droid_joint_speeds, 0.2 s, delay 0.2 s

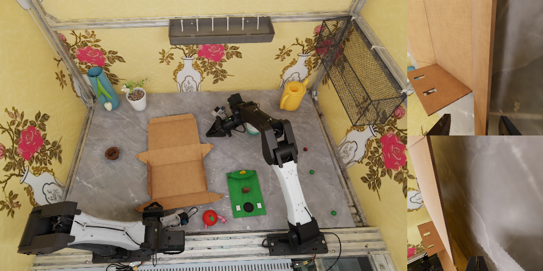R joints 17 149 120 -47 -57 19, 466 -18 30, -12 84 -54, 2 -54 -84, 0. L joints -89 70 23 -51 -48 -6, 127 193 51, 74 11 -67, -67 -2 -74, 43. Camera -122 11 919, 55 0 -84, -3 -100 -2

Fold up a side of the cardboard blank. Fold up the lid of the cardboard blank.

[0.15, 0.10, 0.14, 0.18, 0.05, 0.26, 1.00, 0.00, 0.05, 0.01, 0.05, -0.02, 0.00, 0.56]
